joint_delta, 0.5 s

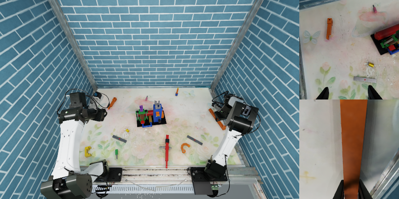R joints -28 127 94 -56 -1 -43, 371 -500 15, 0 -1 -100, 26 -97 1, 18. L joints 13 64 70 -62 16 22, 279 321 262, 60 -14 -79, -24 -97 0, 55. Camera -123 35 861, 64 0 -77, 0 -100 -1

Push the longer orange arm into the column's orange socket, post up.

R555444504449505469482 L500500500500500500501
